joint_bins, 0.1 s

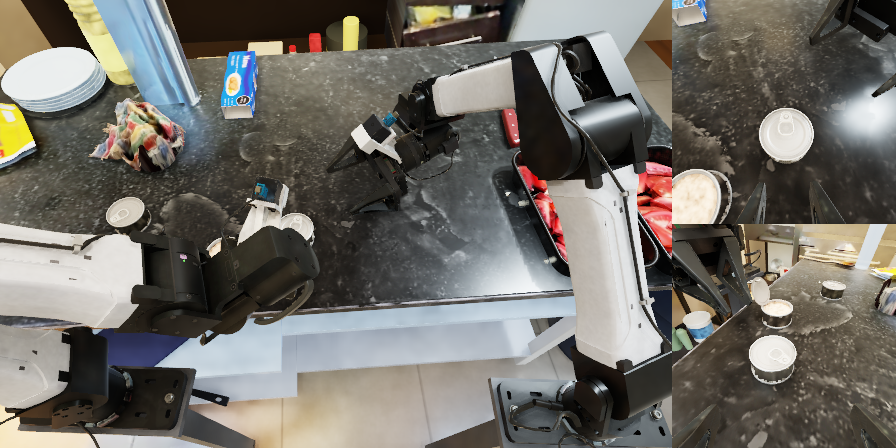R joints 23 138 97 -60 -73 -104, 325 1 74, -42 87 -28, 90 44 4, 93. L joints -69 75 29 -11 -42 -45, 204 96 84, 77 -13 -62, -19 -98 -3, 33. Camera -80 -1 562, 56 3 -83, 3 -100 -1

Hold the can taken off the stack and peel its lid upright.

129 130 129 129 128 128 254 127 128 128 128 127 127 87
